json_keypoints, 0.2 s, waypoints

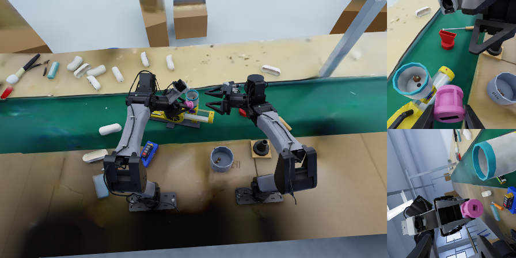R 324 -30 284, 28 95 -15, -30 -7 -95, 53. L 322 65 250, 27 -79 -55, -94 -34 3, 33. Camera -193 49 982, 48 -1 -88, -6 -100 -2
{"right": {"points": [290.6, -143.3, 302.1, 335.4, -27.3, 318.4, 313.5, -32.1, 248.7]}, "left": {"points": [290.4, 160.2, 316.9, 297.3, 56.4, 251.4, 347.3, 74.5, 249.6]}}

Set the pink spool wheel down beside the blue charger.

{"right": {"points": [250.9, -139.2, 273.6, 287.7, -20.9, 267.1, 250.4, -28.7, 217.1]}, "left": {"points": [248.2, 163.5, 290.5, 264.4, 97.9, 190.8, 282.6, 106.2, 190.4]}}
